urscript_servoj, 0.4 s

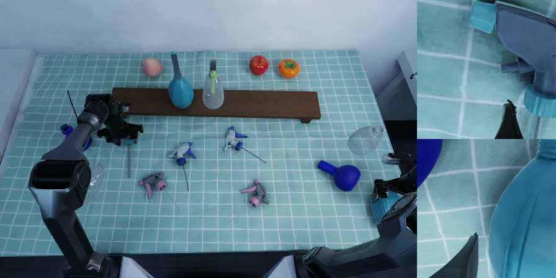R joints -50 105 -72 -8 68 -41, 184 -558 78, -20 -2 -98, -11 -99 5, 99. L joints -1 121 -90 -2 66 -9, 404 277 40, -5 -1 -100, 12 -99 0, 50. Camera 22 -18 857, 43 1 -90, -1 -100 -2
servoj([-0.8687, 1.8393, -1.2538, -0.1475, 1.1851, -0.7124]) # right
rq_move(1) # right
servoj([-0.0169, 2.1091, -1.5724, -0.0435, 1.1535, -0.1633]) # left
rq_move(126) # left

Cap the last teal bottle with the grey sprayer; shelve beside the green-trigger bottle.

servoj([-0.8787, 1.9176, -1.2542, -0.1542, 1.1812, -0.7039]) # right
rq_move(0) # right
servoj([-0.0171, 2.1403, -1.5596, -0.0449, 1.0980, -0.1607]) # left
